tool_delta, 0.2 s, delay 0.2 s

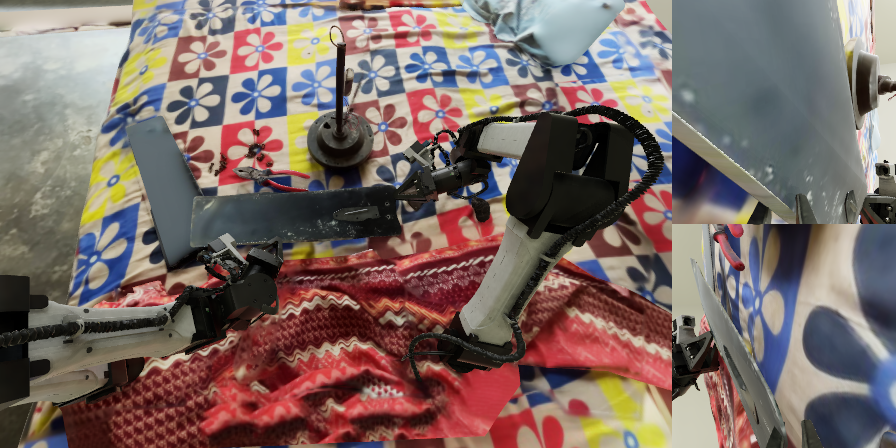R 166 543 299, -87 48 -10, 45 87 21, 9. L -124 544 170, 23 44 87, 35 -87 35, 14. Camera 577, 2 93 37, 100 -2 0

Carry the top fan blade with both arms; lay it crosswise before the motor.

R472503512501488513491 L502497506500499491493
